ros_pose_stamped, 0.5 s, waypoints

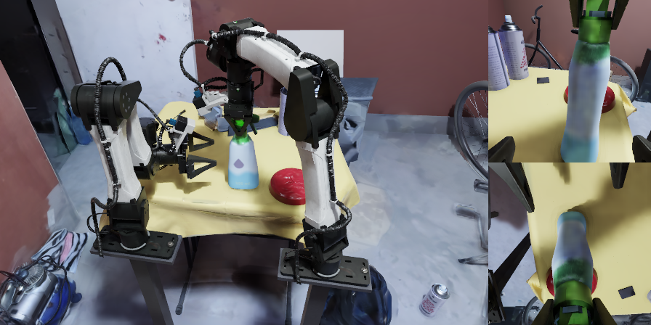R 248 9 202, 1 0 -100, 100 5 1, 31. L 244 89 114, 28 -96 -4, -96 -29 4, 94. Camera -476 -117 721, 75 12 -66, 16 -99 0
right_pose: {position: {x: 0.2485, y: 0.0087, z: 0.2017}, orientation: {x: 0.688, y: 0.726, z: 0.005, w: 0.002}}
right_gripper: {position: 0.0308}
left_pose: {position: {x: 0.2445, y: 0.0894, z: 0.1144}, orientation: {x: 0.587, y: -0.421, z: 0.546, w: 0.424}}
left_gripper: {position: 0.0936}

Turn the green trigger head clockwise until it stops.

right_pose: {position: {x: 0.2453, y: 0.0102, z: 0.1981}, orientation: {x: 0.684, y: 0.729, z: 0.009, w: -0.011}}
right_gripper: {position: 0.0000}
left_pose: {position: {x: 0.2445, y: 0.0894, z: 0.1171}, orientation: {x: 0.583, y: -0.424, z: 0.550, w: 0.421}}
left_gripper: {position: 0.0940}
